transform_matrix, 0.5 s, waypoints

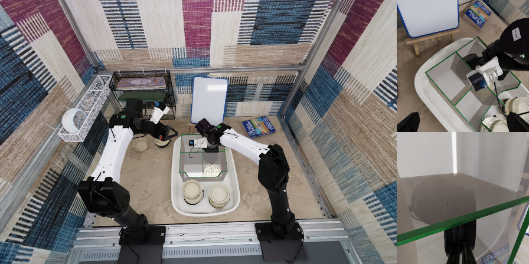R 399 -25 134, 44 0 -90, 90 -1 44, 0. L 369 174 307, 36 -68 -63, -68 -66 32, 92. Camera -138 43 891, 64 0 -77, -3 -100 -2
right matrix: 0.011 0.896 0.445 0.399 1.000 -0.013 0.002 -0.025 0.007 0.445 -0.896 0.134; gripper: 0.000
left matrix: 0.636 -0.682 0.362 0.369 -0.315 -0.657 -0.685 0.174 0.705 0.321 -0.633 0.307; gripper: 0.092

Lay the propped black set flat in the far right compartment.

right matrix: 0.030 0.903 0.428 0.388 1.000 -0.027 -0.013 -0.033 -0.001 0.428 -0.904 0.165
left matrix: 0.637 -0.681 0.361 0.369 -0.315 -0.657 -0.685 0.174 0.704 0.322 -0.633 0.306
